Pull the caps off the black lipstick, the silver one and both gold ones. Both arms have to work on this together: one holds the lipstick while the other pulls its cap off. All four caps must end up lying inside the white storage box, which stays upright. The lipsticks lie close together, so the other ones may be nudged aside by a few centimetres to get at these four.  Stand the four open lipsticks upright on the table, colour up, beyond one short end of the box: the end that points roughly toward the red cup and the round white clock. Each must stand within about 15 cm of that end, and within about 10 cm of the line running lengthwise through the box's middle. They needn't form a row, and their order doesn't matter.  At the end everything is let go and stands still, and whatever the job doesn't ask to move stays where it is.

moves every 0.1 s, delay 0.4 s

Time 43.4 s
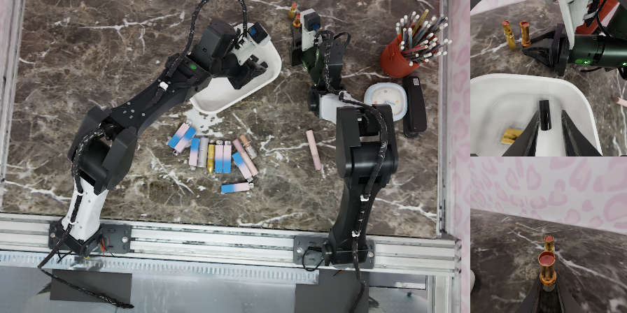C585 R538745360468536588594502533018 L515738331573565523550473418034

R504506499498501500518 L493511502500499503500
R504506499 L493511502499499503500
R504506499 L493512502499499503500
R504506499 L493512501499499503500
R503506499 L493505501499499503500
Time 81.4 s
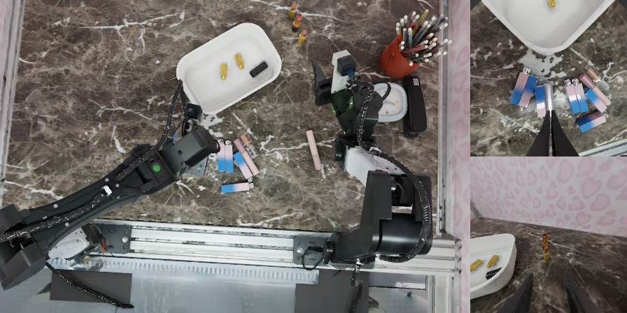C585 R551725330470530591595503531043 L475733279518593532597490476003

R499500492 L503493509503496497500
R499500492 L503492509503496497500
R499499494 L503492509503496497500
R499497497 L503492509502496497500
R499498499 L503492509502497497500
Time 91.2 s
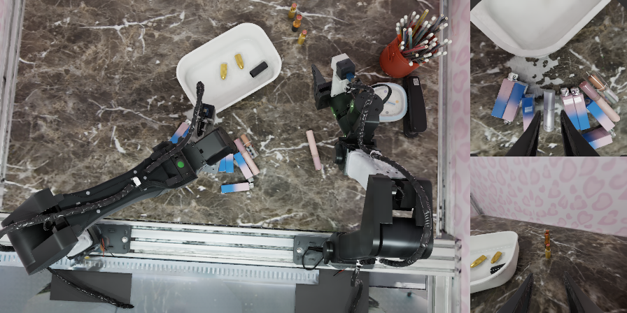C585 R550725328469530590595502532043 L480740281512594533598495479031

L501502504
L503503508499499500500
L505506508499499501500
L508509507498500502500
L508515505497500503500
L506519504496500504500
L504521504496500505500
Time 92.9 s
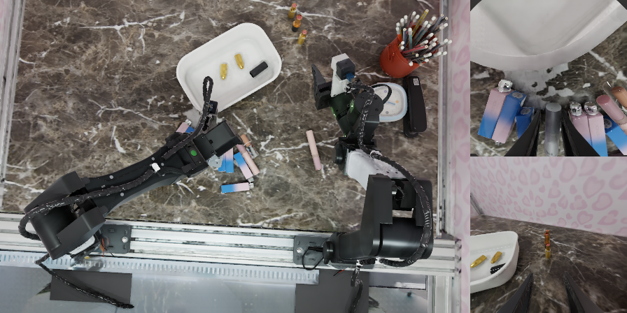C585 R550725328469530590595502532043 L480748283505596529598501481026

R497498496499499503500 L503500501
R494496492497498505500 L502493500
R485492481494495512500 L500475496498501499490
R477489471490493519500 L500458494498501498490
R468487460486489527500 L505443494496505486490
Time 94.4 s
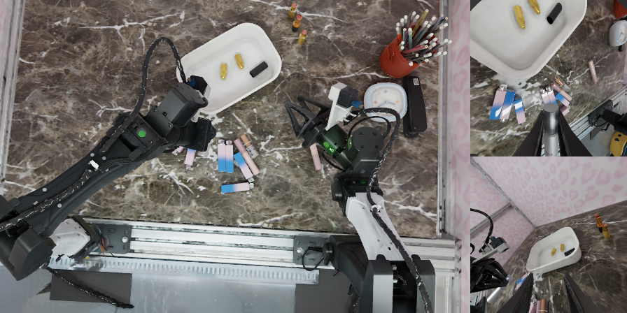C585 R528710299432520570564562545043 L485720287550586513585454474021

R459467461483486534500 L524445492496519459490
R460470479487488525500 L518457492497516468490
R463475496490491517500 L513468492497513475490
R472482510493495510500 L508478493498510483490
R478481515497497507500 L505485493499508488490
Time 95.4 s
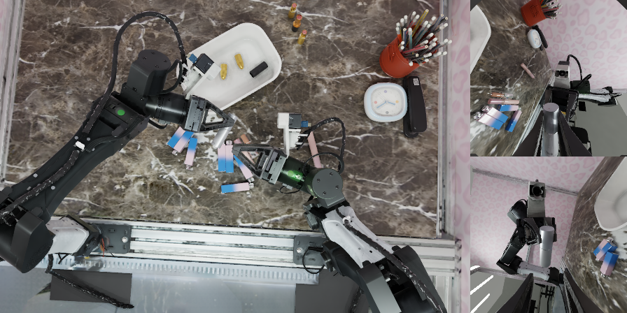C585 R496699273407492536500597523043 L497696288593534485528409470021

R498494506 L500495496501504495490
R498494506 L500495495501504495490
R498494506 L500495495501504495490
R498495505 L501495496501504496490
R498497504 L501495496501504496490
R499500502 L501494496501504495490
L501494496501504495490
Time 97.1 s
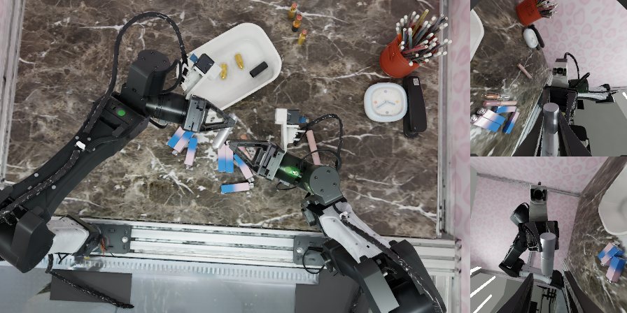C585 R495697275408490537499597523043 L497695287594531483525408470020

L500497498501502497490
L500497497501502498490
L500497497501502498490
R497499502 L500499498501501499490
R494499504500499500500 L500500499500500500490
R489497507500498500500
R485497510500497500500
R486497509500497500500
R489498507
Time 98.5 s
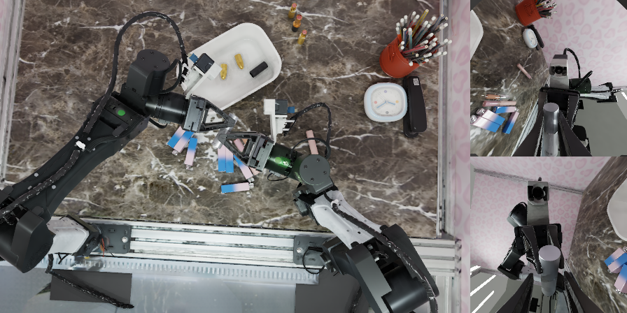C585 R490695279407489534497597524043 L497695287594531483525408470020

R500500499501499500480
R500500499501499500480
R500499499501500500480
R496502488501494499490 L500496509504497500490
R491506478500488497490 L501493518508494499490
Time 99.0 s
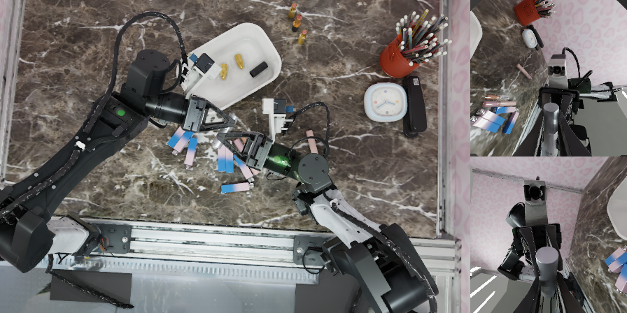C585 R489696279406490534497598522020 L497695287594530483524408469020

R487509467500482497490 L501489526512491498490
R484512457499477496490 L502485534515489497490
R482515448498471495490 L501481541518486497490
R481517438498466494490 L501477548522483496490
R480519429497462494490 L501473555525481496490
R479521421497457493490 L500469562527479495490
R478523415496455493490 L500466566529477495490
R484522420497458493490 L498466563528478494490
R504518463499480493490 L502480540518487497490
R512516489501493492490 L506492528511492500490
R522517509507502489490 L513506534508491505490
R529517523513508487490 L518518543507489509490
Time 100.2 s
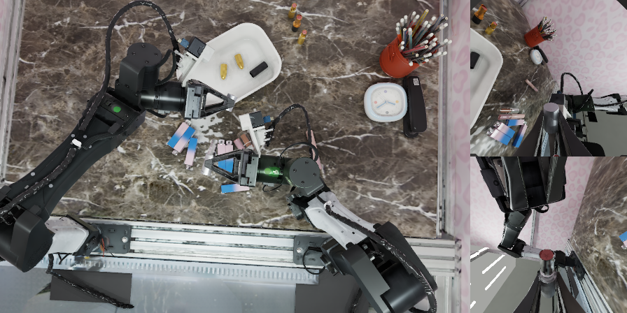C585 R482698263400493504494598520020 L496691299595530503529414459020

R536520536518513483490 L524532553506486513490
R540523544522516480490 L525542558505485517490
R543527547523517478490 L524547559504484519490
R545530548524518476490 L522548559504483520490
R546530549524519475490 L516550545502486518490
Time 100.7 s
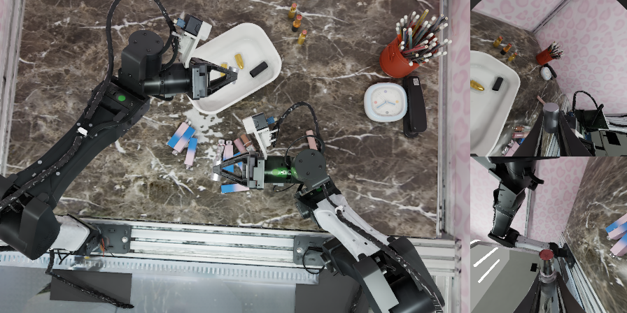C585 R488702265400503503504596526020 L499693313592534519539419456020

R547528550525520475490 L511552534500490516490
R547527553525521475490 L504543518499494512490
R548525555526521476490 L501532510499497509490
R548521557527521476490 L502515505501499505490
R549514559530522476490 L504504504502501502490
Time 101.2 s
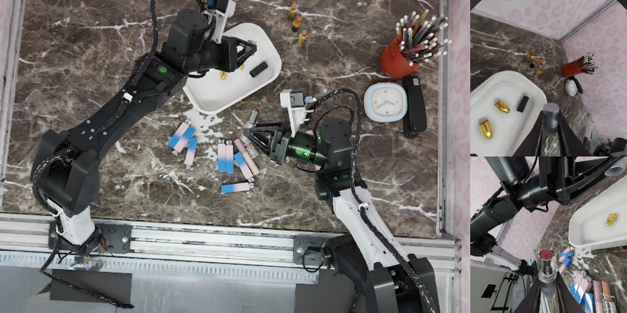C585 R505708286409522534537580548020 L508712334578552535563430465020

R549508561533522476490 L505500503503501501490
R550503563534522475490 L506500503502502501490
R551500564534523475490 L505500503502502501490
R552497564535523476490 L506501502502502501490
R546500558531520478490 L505501502
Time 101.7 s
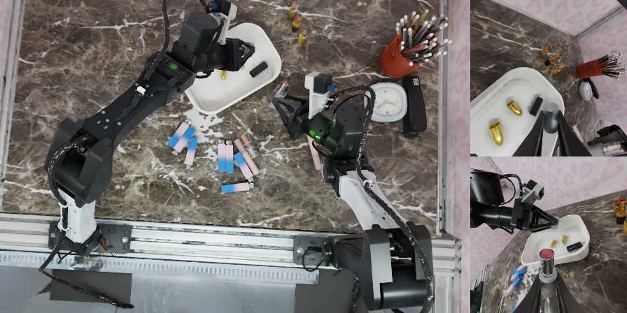C585 R523720307431533564570551550020 L507723337571560537570435470020

R541505552527518480490 L505502502
R527510539518512486490 L505502502
R516515528511507490490 L505502502
R509514517505503494490 L505502502
R505513511502502496490 L505502502
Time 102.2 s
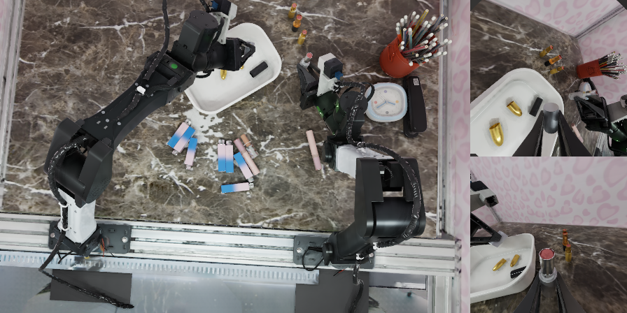C585 R541731332461524589592511538020 L507722337571560537570435470020

R503508505 L505502501
R503505501 L504501500
R503502499 L502500500
R503502499
R503503499
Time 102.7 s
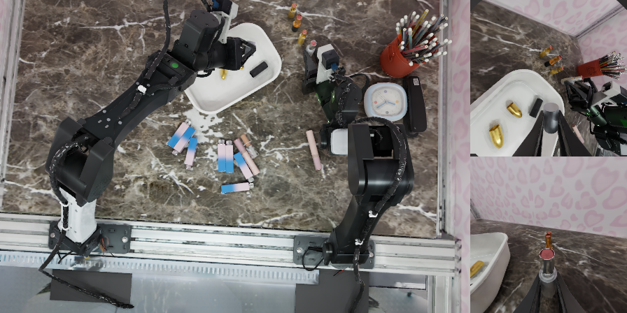C585 R545737341468520592594502533020 L508723337571560537570436469020

R503503499
R503503499
R502503498
R502503498
R501503498
R501504498
R501504498
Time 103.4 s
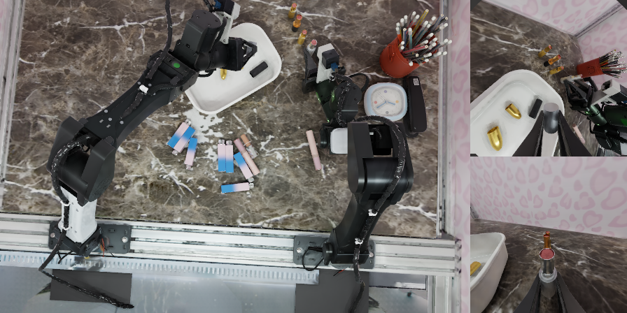C585 R545737341468520593595501532020 L509723337571560537570436468020

R501503498
R501503498
R501503498
R501502498
R501503498
R501503498
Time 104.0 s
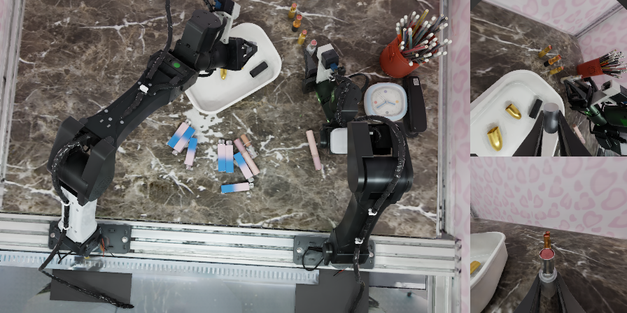C585 R545737341468520593595500532020 L508723337571560537570436468020

R501503498
R501503498
R501503498
R501503498
R501503498
R501502498
R501502499
R501502499
R500502499
hold
R500504499 L500504500
R500506499499500500490 L500509500
R500511500498500500490 L500522500
R500513501497499500490 L500533500
R499514502497499500490 L500543499
R499513504497500501490 L500546499
R499510504 L500534500
R499507504 L501521501503500498490
R499506502 L501507502504500497516
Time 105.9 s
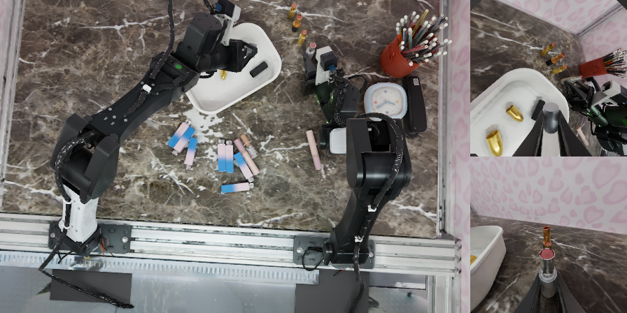C585 R545741340469522592595501532020 L509728337571560536570436468020

R499506501 L501501502503500498516
R499506501497499501490 L500501501502500498514
R499506501497499501490 L499503499
R499506501497499501490 L499503499
R498506501497499501490 L499504498
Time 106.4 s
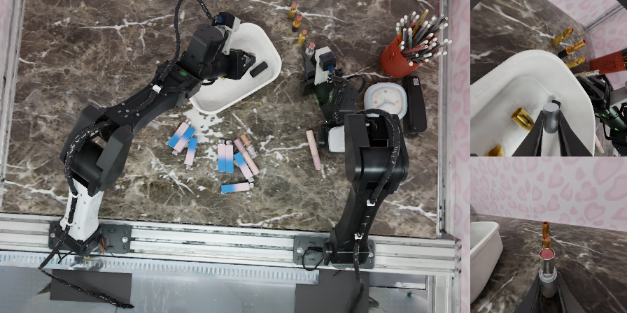C585 R545744341469522592595500532020 L509740337571561536571436469028

R498506500496499501521 L499505498
R498506500496499501521 L498505498
R498506500496499501517 L498505498
R499504501 L498505498
R499503501 L498505498
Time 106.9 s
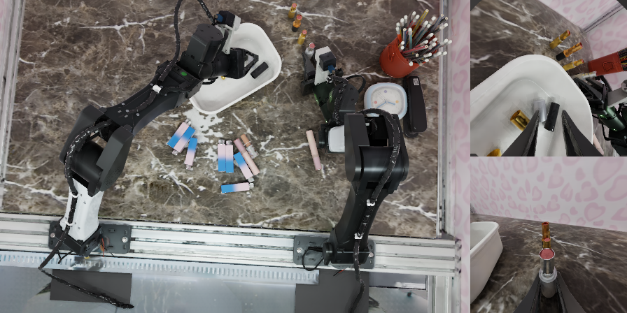C585 R545744341469522592595500532021 L509739338571560537570436468035

R498502501 L498505498
L499498498
L499490499
R500498495 L500469500
R502496490 L500450499
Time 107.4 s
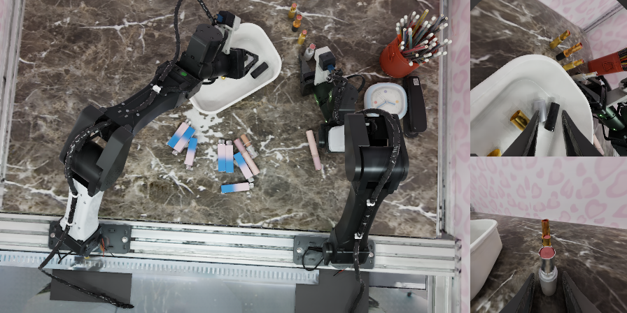C585 R545745341469524592595501532039 L509739337571560537570436468035

R506490479 L495426494502500499500
R510484468 L490405489505499497500
R513467460 L475407473509499494515
R513451458 L463422459511498492515
R511444460503499500510 L456449452509498493524
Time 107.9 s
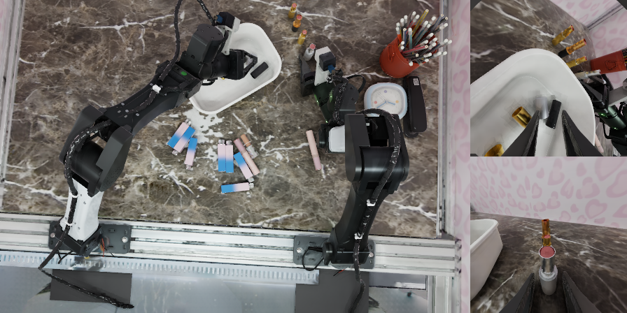C585 R546745340468524592595501532039 L508738337570562535571437470035

R509448462503498500510 L461460459510498493517
R505469470499498500525 L473465476510498493513
R502487475496498500520 L481468486510498493505
R499501484495498500510 L490473496508499494500
R497507489495498500500 L494479500506499496500
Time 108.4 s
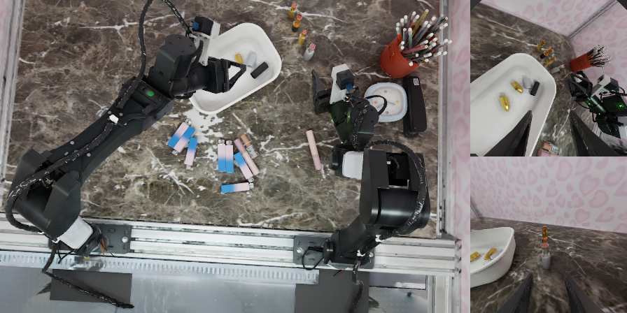C585 R552730325470523593595502530046 L497713322573555540568435465061

R497506493497498500500 L497481502505499497500
R498503494 L497483501504499497500
R498501494 L497483501504499497500
R499501495 L497484501504499498500
R498501495 L497484500503499498500
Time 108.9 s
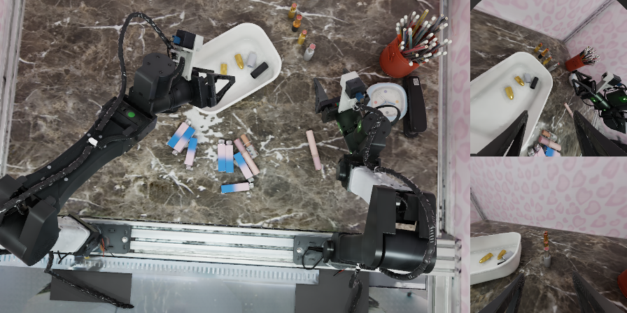C585 R554723319469523592595502531068 L492709316575550544566435462069

R499501495 L497484500503499498500
R498501495 L497484501503499498500
R499501495 L497484500503499498500
R499501495 L497484500503499498500
R498501495 L497484500503499498500
R498501495 L497484501503499498500
R498501495 L497484500503499498500
R498501495 L497485500503499498500
R499501495 L497487501503499498500
R499500496 L497489501
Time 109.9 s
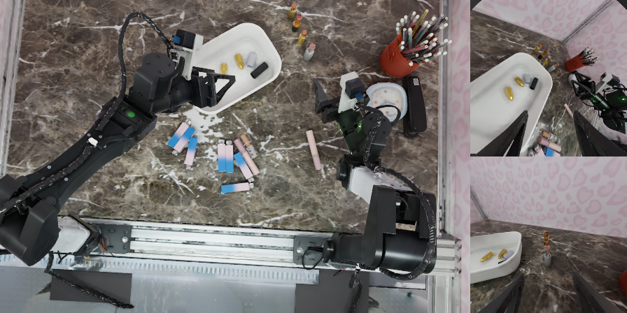C585 R554723319469523592595502532068 L492708316575549544565435461069

R499498497 L497489501
R499497498 L497489501
R499497498 L497489500
R500496499 L497489501
R500496499 L497489501
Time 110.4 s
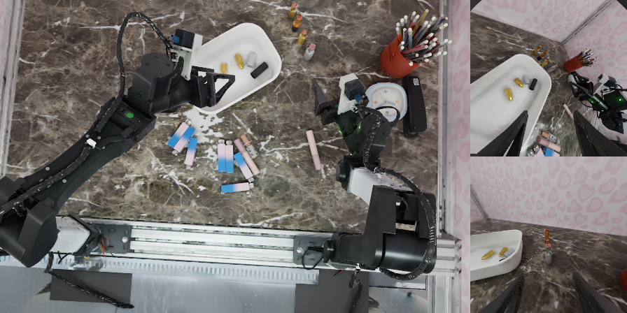C585 R553724318468525592595502532068 L492707316575548545565435461069

R500496499 L497489501
R499496499 L497489501
R500496499 L497489501
R500496499 L497490501
R500496499 L498494501
R500496499
R500496499
R500496499 L500502499
R500496499
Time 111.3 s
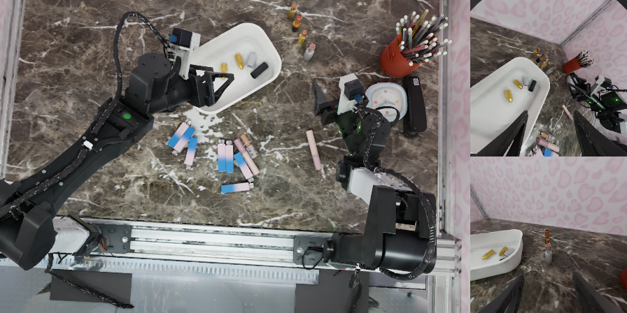C585 R553724318468525591595502532068 L491704316576546546564435460069

R500498499
hold
hold
hold
hold
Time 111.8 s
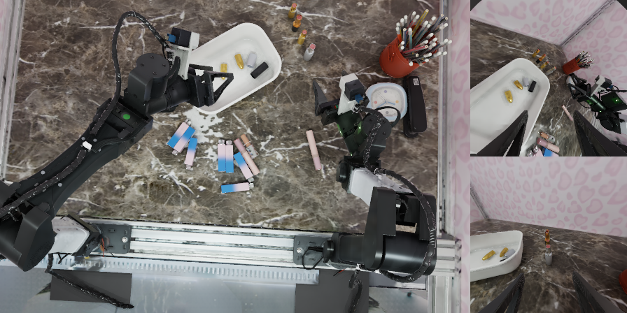C585 R553723318468524592595502532068 L491704317576546547564435460069

hold
hold
hold
hold
hold
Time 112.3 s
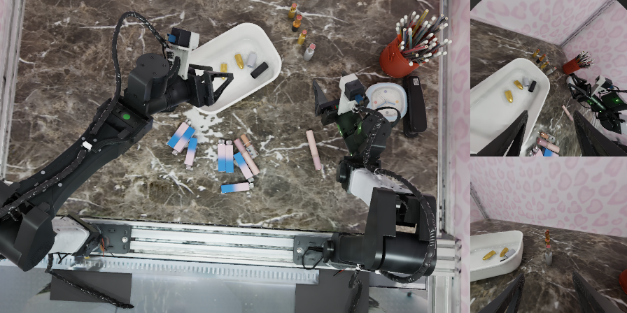C585 R553723318468524592595502533068 L491704317576546547564435460069

hold
hold
hold
hold
hold
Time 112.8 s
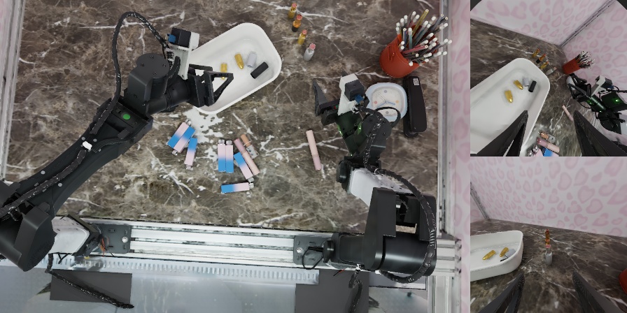C585 R553723318468524592595502533068 L491704317576546547564435460069

done
